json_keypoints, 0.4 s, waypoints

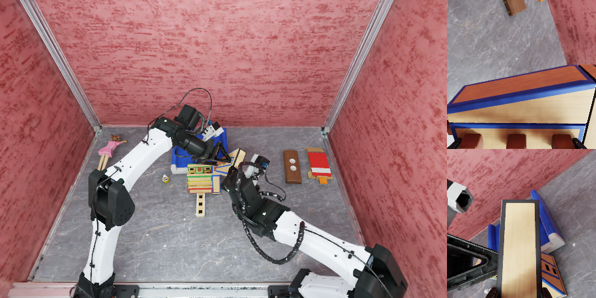R 319 -103 239, 92 12 -37, -14 -77 -62, 31. L 377 -56 216, -10 -79 -61, -40 -53 75, 77. Camera -126 -62 893, 64 0 -77, 0 -100 0
{"right": {"points": [208.4, -117.5, 282.9, 322.7, -82.8, 254.7, 315.6, -122.2, 223.3]}, "left": {"points": [389.4, 37.9, 289.4, 357.9, -82.2, 252.7, 396.3, -30.8, 179.9]}}

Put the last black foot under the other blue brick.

{"right": {"points": [205.2, -119.9, 262.6, 310.5, -86.3, 214.8, 308.2, -102.2, 202.9]}, "left": {"points": [377.3, 29.5, 307.5, 349.2, -82.3, 263.9, 373.3, -56.6, 219.3]}}
